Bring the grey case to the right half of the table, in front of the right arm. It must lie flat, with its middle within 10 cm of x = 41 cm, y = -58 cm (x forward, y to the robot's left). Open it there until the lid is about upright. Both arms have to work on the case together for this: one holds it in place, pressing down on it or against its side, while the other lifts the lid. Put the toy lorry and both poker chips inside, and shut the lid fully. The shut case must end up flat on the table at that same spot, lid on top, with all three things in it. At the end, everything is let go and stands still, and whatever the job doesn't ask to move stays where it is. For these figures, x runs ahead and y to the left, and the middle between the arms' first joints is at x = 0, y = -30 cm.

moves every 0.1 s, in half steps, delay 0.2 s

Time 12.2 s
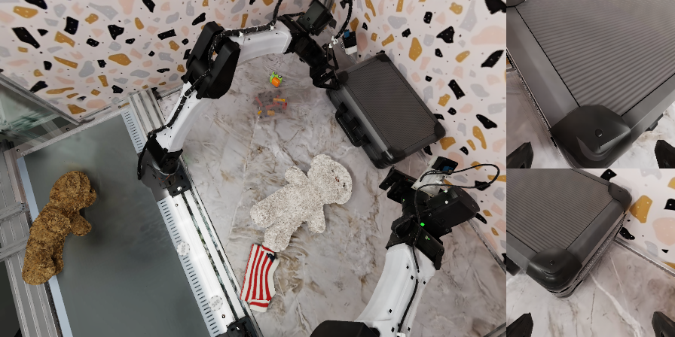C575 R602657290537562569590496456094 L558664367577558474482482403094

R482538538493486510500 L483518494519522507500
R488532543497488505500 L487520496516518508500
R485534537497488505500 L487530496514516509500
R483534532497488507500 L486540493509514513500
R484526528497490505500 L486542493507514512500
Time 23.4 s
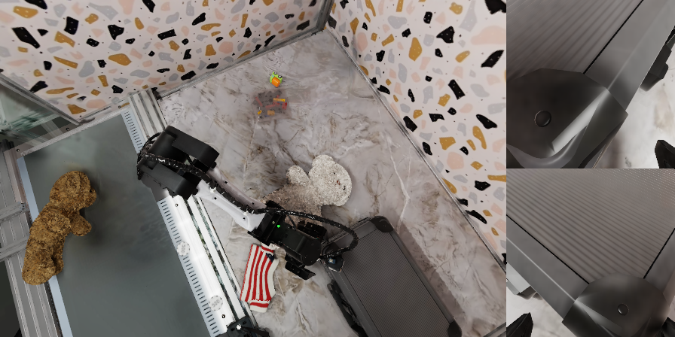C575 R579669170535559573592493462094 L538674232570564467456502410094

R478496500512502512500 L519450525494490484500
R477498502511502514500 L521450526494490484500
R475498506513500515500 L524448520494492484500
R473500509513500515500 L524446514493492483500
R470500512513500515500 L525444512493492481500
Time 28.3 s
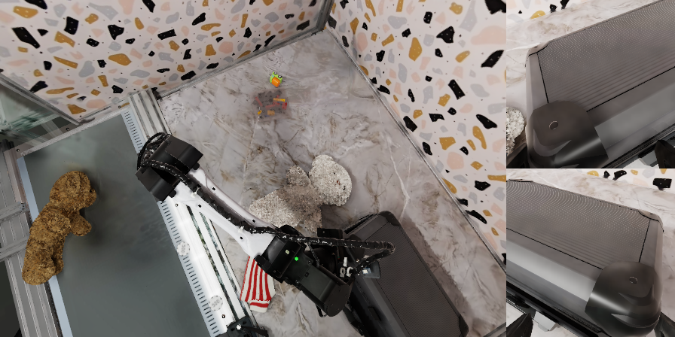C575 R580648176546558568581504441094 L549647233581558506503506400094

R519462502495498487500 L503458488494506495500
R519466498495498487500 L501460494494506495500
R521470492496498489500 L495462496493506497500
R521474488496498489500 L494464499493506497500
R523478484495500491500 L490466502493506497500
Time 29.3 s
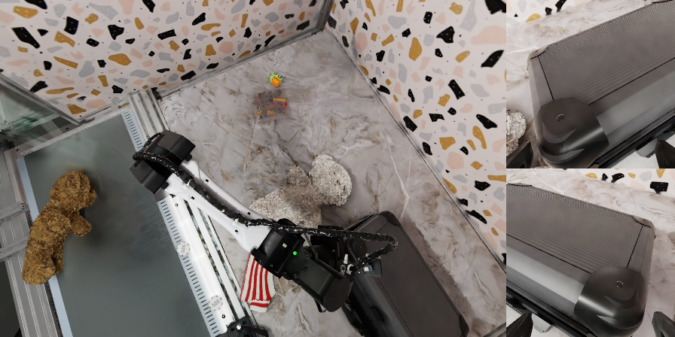C575 R583646174545558568581504442094 L547645234581559502499505400094

R513478495496500489500 L498482504
R513478495496500489500 L498484504
R513478495496500489500 L498484504
R512478497496500489500 L498484504
R511482496495500491500 L501490503
R505488498496500494500 L501496503
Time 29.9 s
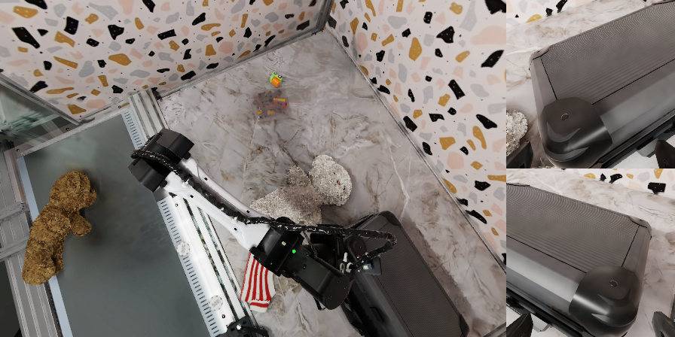C575 R584645174546558567581503442094 L547643235582558501499504400094

R503492499
R502494501 L500504500
R500496500
R500496500
hold
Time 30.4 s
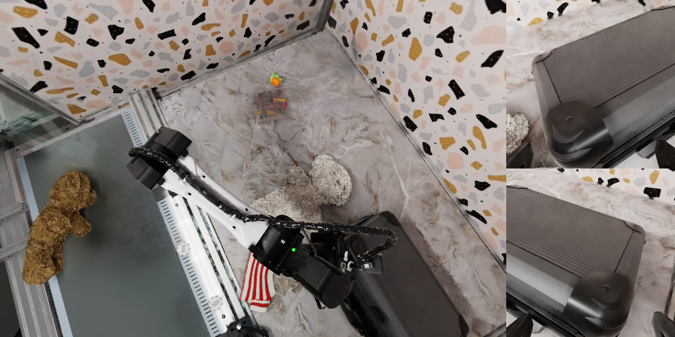C575 R585644173548557567581500442094 L548643235582557501499503400094

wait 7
R486502493505506507500 L499500497498504499500
R469502490513510515500 L500500496497506496500
R449504482520518523500 L499500497498510495500
R431510478527524531500 L497496501497512492500
R419516479534528536500 L496488503494514488500
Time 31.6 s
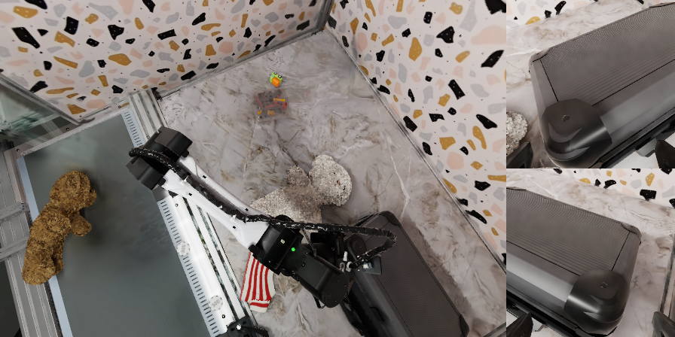C575 R583642171550557565579501439094 L547645235581558499496504400094

R417514483537530538500 L496482503493516486500
R425518500540530537460 L496480503492518485500
R431522518542530538460 L497482501492520485500
R444528544544530539460 L495484502492522485500
R453530557544534539460 L496486500493522483500
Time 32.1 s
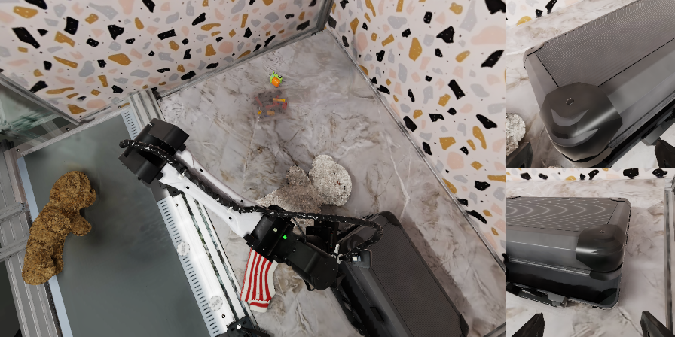C575 R569644165555557561560524424050 L544648238583555490486503401094

R461532563544536537460 L494486499493524483500
R469532565543536536473 L495484497493524483500
R474534559540538537490 L494484499492524480500
R479538554537540538500 L491484500492526480500
R479540552536542540500 L491484500492526480500
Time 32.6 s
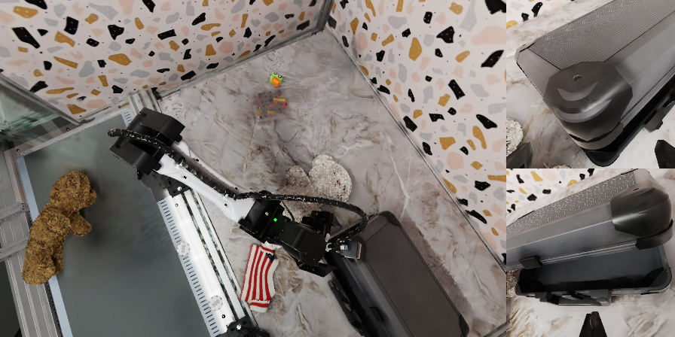C575 R560648177556554563541548423000 L542651240583552480475502403094

R481540549536544540500 L491484500492526480500
R485538546536546540500 L492482498492526480500
R486538542536548540500 L489484499492528480500
R489538541536550540500 L489482499492528480460
R492538540535552539500 L487484498492528480460
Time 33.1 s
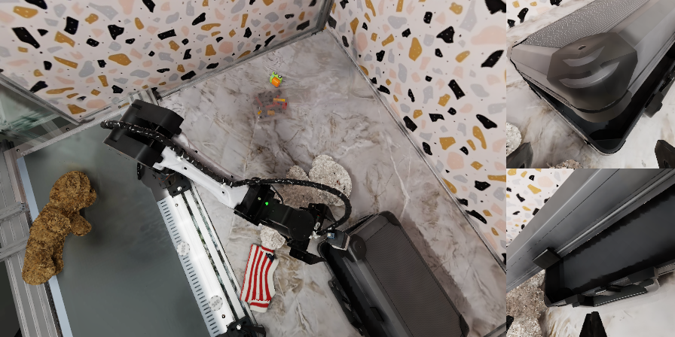C575 R551655192557553563512570430000 L538655244582547467462502408085

R492536540533552538500 L488484497492528480460
R493538539533552538500 L487484496492528479460
R493536537532554535500 L487488500493526481460
R496534536533556533500 L487490505493524483474
R498528537534558532500 L497488501493516486492
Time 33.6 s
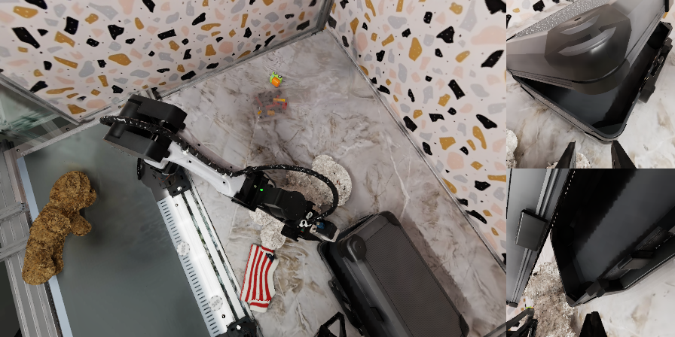C575 R544661205555556561482580443000 L535659248579543455450502414005

R503524535535560530500 L507486495494510488500
R534508532530548516500 L512484484495506491500
R562494528523534502500 L515490483496506494500
R580488523516526494500 L520494481496504494500
R581480525512516488500 L526496477496504494500
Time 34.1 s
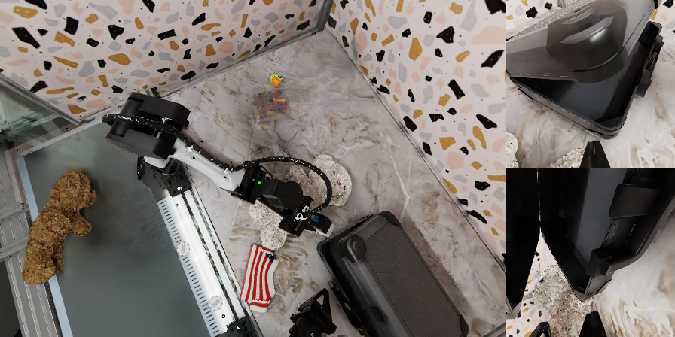C575 R543667214556560557457580458000 L535658249578540452447502415000

R580470532511510485500 L535500473498504495500
R581464534512508484500 L540502468497504496500
R567468532512504484500 L542504467
R551474527512502484500 L541508466
R535498519510502485500 L537514464
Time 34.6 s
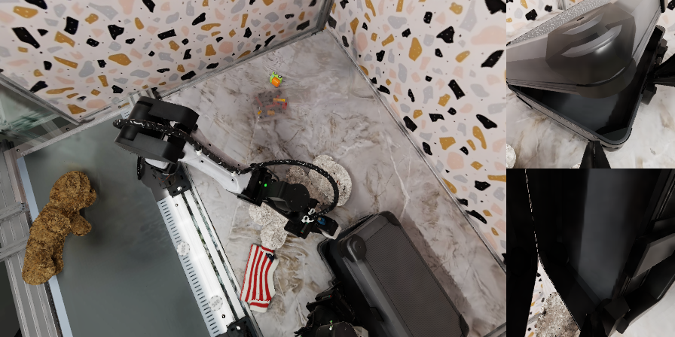C575 R554668217559560554454580462000 L541659247579539452447503415000

R528518516507502486500 L537514464
R515534505502502492500 L536514466
R503544495498502499500 L536516466
R490544484490502506500 L534498474
R480552477485500513500 L534480481496502498500
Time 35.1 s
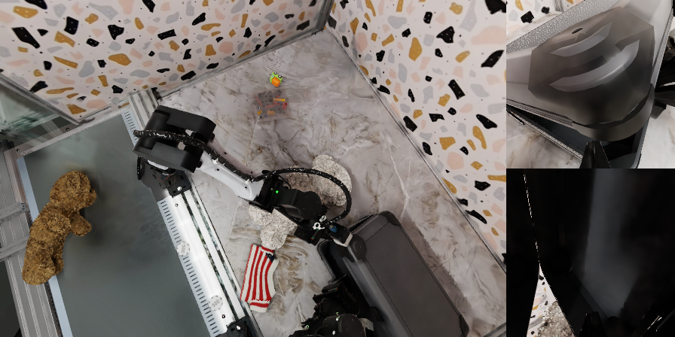C575 R557674219559559554454580462000 L547661243578539451446503416000

R475556473482500518500 L534462490495502496500
R469566467478500523500 L533458491494502495500
R468564469477500525500 L544436497489504486500
R468562469475500524500 L556410503484504479500
R468562469478500523500 L555410502484502477500
